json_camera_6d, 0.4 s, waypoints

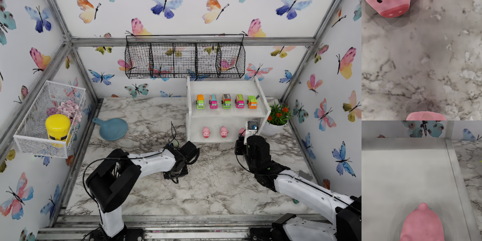R 267 67 838, 2 -48 88, 100 1 -2, 24. L -29 236 896, -5 41 91, 98 -17 13, 25. Camera 872, 1 -63 -77
{"right": {"position": [0.267, 0.067, 0.838], "rotation": [0.002, -0.876, -0.482, 1.000, 0.014, -0.021], "gripper": 0.024}, "left": {"position": [-0.029, 0.236, 0.896], "rotation": [-0.210, -0.897, 0.389, 0.976, -0.173, 0.130], "gripper": 0.025}}

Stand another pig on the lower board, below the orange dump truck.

{"right": {"position": [0.264, 0.058, 0.848], "rotation": [0.010, -0.866, -0.500, 1.000, 0.020, -0.014], "gripper": 0.020}, "left": {"position": [-0.028, 0.243, 0.902], "rotation": [-0.250, -0.889, 0.385, 0.966, -0.201, 0.164], "gripper": 0.020}}
